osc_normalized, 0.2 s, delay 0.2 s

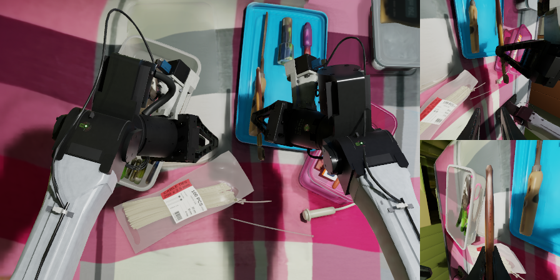R 379 -54 122, 29 63 -72, -2 -74 -67, 9. L 326 36 181, 4 -68 -73, -8 -73 67, 26. Camera 227 27 861, 15 0 -99, 2 -100 0

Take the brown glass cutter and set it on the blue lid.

[0.119, -0.089, -0.084, -0.347, -0.020, 0.027, 1.00, -0.169, -0.066, -0.079, 0.177, -0.268, -0.327, 0.44]
